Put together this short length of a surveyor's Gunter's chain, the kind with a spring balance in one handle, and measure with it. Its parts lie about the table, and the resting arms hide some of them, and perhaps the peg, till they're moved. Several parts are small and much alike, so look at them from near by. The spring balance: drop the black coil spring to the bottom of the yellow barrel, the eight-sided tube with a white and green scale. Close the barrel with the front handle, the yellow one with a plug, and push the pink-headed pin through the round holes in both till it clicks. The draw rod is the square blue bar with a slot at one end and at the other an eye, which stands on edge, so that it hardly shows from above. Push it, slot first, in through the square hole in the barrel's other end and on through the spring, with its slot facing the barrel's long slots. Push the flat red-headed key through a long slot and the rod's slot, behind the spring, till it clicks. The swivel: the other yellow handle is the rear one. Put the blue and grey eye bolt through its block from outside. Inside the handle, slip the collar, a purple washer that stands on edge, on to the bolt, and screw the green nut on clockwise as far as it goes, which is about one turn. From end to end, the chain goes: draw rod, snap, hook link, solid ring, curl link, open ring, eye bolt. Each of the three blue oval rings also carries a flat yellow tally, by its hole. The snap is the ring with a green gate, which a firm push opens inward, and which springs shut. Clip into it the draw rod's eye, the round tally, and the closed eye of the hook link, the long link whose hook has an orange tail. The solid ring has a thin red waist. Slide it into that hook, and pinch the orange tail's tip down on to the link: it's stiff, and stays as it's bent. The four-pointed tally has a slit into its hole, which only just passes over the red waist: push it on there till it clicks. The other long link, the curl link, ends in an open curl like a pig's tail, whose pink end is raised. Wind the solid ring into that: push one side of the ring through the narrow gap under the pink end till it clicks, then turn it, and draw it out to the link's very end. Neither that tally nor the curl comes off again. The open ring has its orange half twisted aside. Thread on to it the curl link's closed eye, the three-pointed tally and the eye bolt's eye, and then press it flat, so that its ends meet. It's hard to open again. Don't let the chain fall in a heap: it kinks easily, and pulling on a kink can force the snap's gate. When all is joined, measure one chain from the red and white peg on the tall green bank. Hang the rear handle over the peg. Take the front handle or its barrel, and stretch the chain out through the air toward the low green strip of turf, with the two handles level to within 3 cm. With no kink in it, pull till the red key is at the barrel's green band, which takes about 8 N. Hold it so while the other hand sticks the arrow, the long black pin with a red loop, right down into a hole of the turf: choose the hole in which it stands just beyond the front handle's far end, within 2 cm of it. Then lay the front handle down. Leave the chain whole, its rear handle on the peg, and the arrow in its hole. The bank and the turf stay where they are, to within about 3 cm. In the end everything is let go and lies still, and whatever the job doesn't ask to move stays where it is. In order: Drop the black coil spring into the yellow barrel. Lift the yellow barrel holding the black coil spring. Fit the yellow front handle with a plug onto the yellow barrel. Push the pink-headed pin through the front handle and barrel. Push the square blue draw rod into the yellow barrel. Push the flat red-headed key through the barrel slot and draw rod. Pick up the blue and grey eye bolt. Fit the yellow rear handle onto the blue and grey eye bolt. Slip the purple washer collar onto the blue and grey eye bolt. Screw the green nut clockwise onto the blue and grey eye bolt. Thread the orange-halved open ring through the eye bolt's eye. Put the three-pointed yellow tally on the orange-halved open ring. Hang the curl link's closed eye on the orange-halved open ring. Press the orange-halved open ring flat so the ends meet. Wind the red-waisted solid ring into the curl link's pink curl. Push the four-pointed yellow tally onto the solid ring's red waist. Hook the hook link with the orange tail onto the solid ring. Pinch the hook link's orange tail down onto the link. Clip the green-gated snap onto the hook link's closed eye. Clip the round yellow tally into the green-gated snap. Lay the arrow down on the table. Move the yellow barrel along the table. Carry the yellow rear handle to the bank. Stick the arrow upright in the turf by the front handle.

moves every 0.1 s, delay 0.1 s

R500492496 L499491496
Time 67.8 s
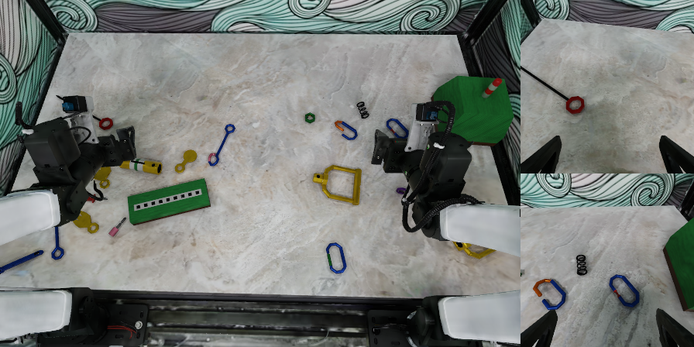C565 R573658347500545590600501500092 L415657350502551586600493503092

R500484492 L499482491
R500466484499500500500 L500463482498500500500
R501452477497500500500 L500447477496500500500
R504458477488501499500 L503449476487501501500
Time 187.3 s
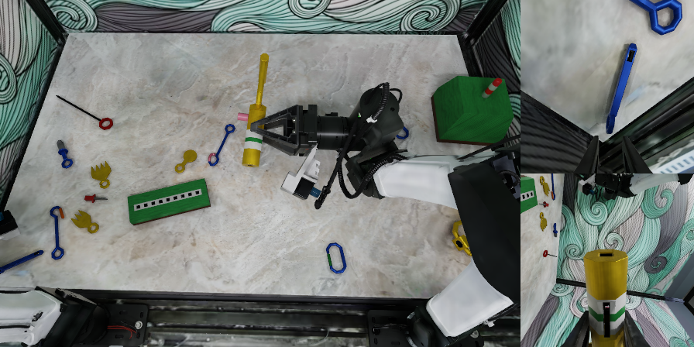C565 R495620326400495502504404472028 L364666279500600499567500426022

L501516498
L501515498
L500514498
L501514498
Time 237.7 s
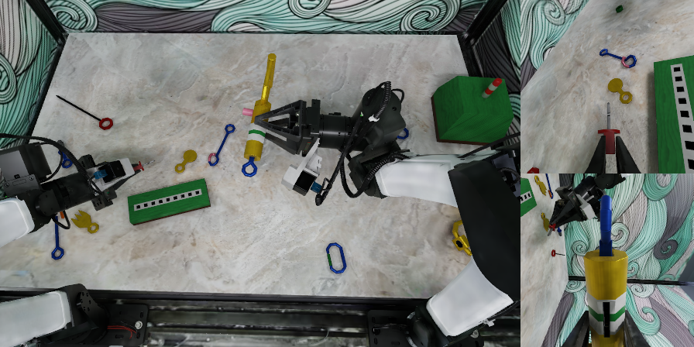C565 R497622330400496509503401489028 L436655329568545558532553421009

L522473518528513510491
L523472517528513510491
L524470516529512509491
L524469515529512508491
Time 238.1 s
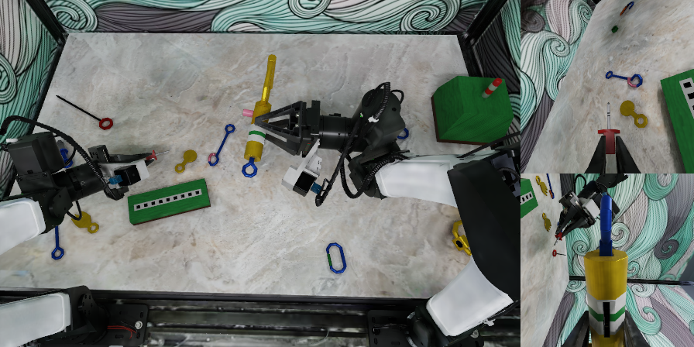C565 R497622330400496509503401488028 L444650332573538557518569430009

L525468514530512508491
L525468513530512507491
L526468512530512506491
L527468511530512505491
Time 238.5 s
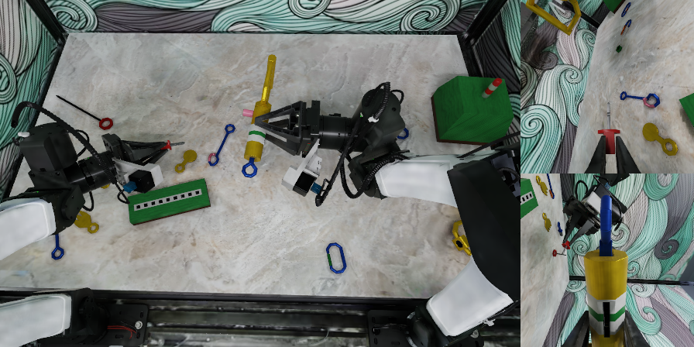C565 R497622330400496509503401488028 L453642334579528554506585448009

L528467510530512504491
L528464510531512503491
L528461509532512502491
L529459508533512501491
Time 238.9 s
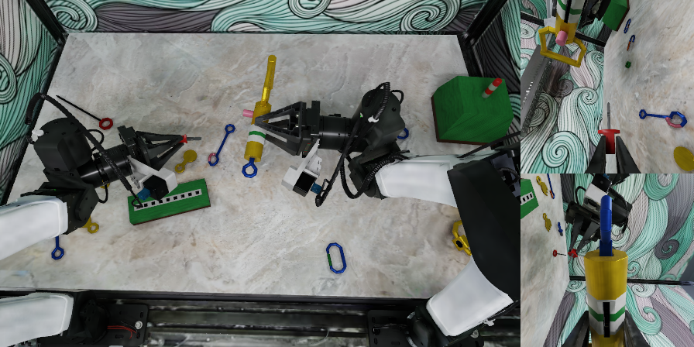C565 R497622330400496509503401489028 L462636334585518549498595468009

L529459505533512501491
L527462503530511500491
L521467503526509499491
L518473502521507499491
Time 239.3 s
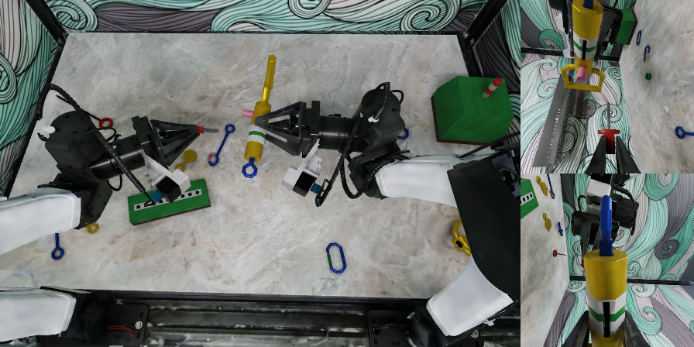C565 R497622330400496509503401489028 L471628333590507542496600491009

L516479502516505499491
L515481502514504499491
L512484503512502499491
L510486505510501499491
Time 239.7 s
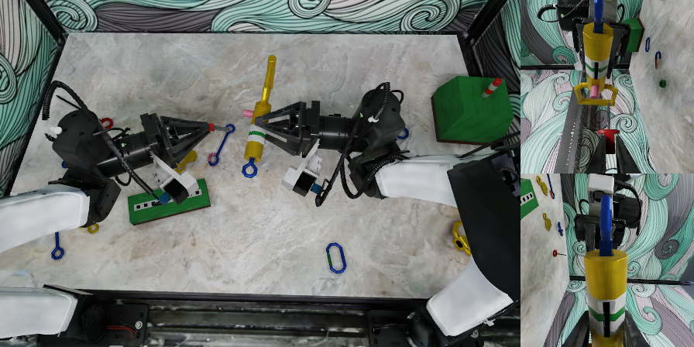C565 R497622330400496509503401489028 L476625332593503537497600501009

L509487506509500499491
L509488507509500499491
L508488508509500499491
L506489508508499499491
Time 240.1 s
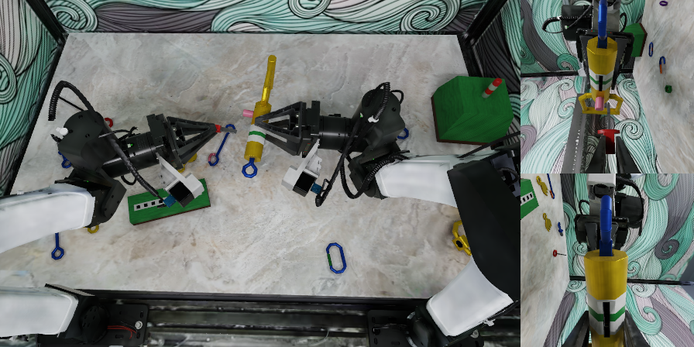C565 R497622330400496509503401489028 L479624330594501534497600505009

L503489509508498499491
L502490509507498499491
L500491509506498499491
L500492509505498499491
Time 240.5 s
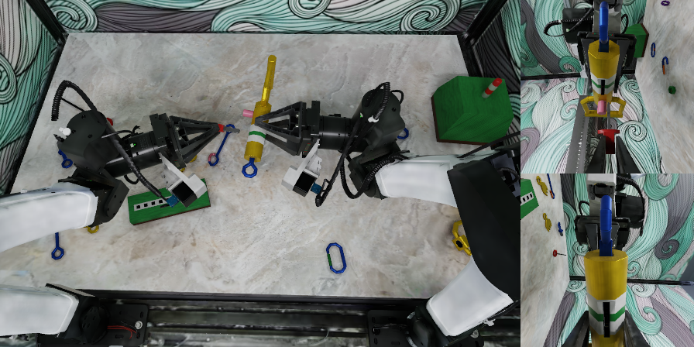C565 R497622330400496509503401489028 L480624330594500534497600506009

L500491509505498499491
L500491509505498499491
L500491509505498499491
L500492509505498499491
L500491508505498499491
L500493507505498500491
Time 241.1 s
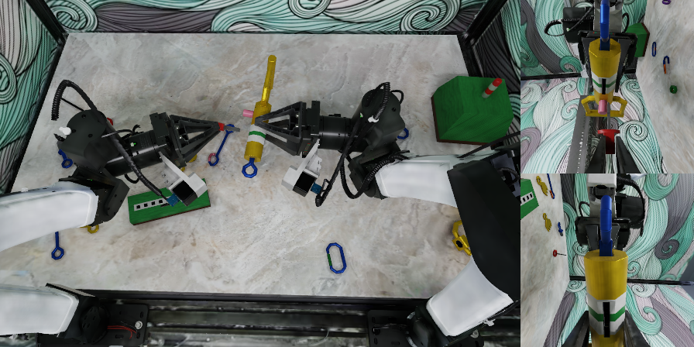C565 R497622330400496509503401489028 L480623331594500534498600508009

L500494506504498500491
L500494506504499500491
L500494505503499500491
L500495505503499500491
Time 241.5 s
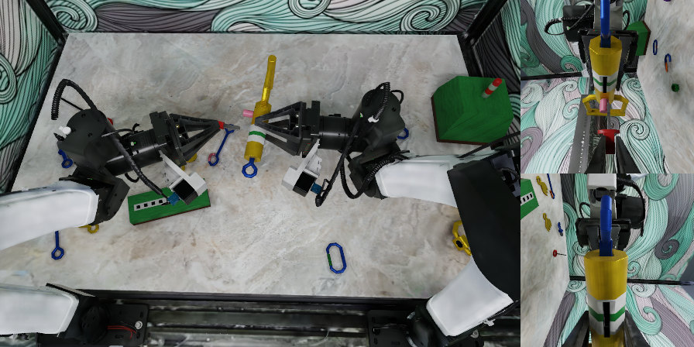C565 R497622330400496509503401489028 L480623331594499535497600509009

L500496504
L500496504
L500496504
L500496504
L500496504
L500496504
L500497503
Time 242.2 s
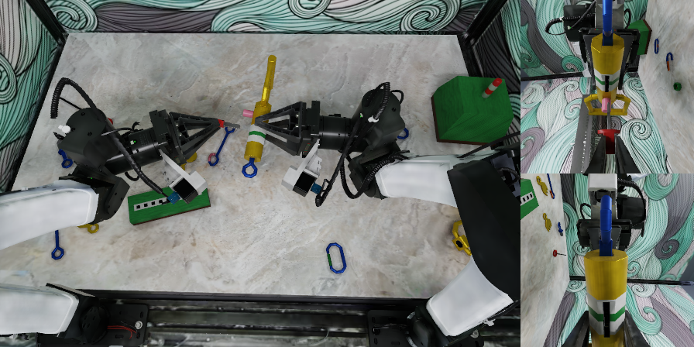C565 R497622330400496509503401489028 L480622332594499535497599510009

L500499502
hold
hold
L503500500500500502491
L505499498499500504491
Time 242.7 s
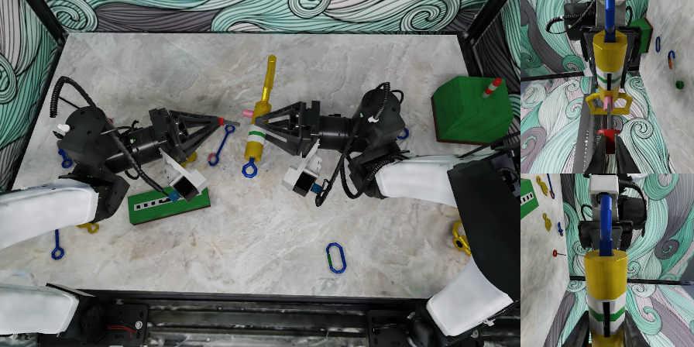C565 R497622330400496509503401489028 L480622332594499535497599511009

L506499496499500505491
L506497495499499505491
L506497495500499504491
L507499497499499504491
